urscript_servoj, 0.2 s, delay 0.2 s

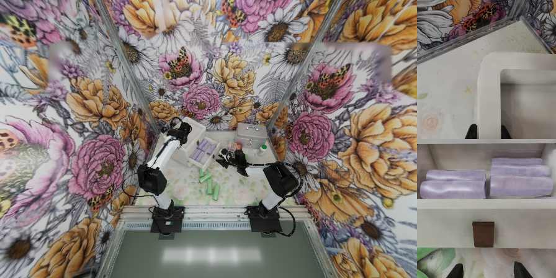R joints 27 97 38 36 -31 -12, 343 -31 120, 47 81 -35, 86 -50 -1, 46. L joints -17 98 97 -69 -44 -71, 388 308 262, 44 59 -68, 85 -51 11, 17. Camera -128 55 901, 65 -1 -76, -1 -100 1
servoj([0.4781, 1.7001, 0.6621, 0.6210, -0.5330, -0.2012]) # right
rq_move(130) # right
servoj([-0.2977, 1.7092, 1.6902, -1.2077, -0.7705, -1.2351]) # left
rq_move(209) # left

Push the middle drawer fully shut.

servoj([0.5423, 1.7825, 0.7514, 0.6214, -0.4698, -0.1724]) # right
rq_move(128) # right
rq_move(247) # left
